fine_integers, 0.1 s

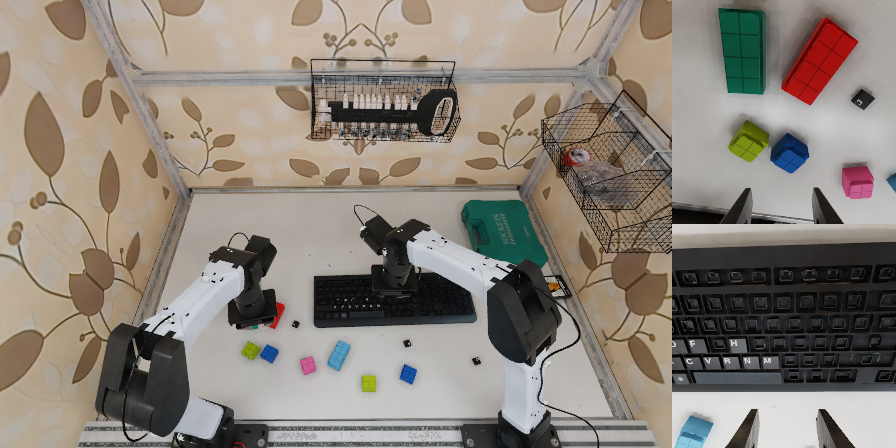R 313 -71 87, 5 3 -100, 0 -100 -3, 35. L 228 240 103, -3 0 -100, 21 -98 -1, 36. Camera -123 52 905, 63 1 -78, 0 -100 -1
31330,-7064,8672,-31142,-23,-783,3546,22816,24026,10269,-31177,-3293,436,3621

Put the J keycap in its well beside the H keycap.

29147,-11249,8903,-31295,-312,-271,3606,23927,22196,10035,-30752,-6269,305,3570
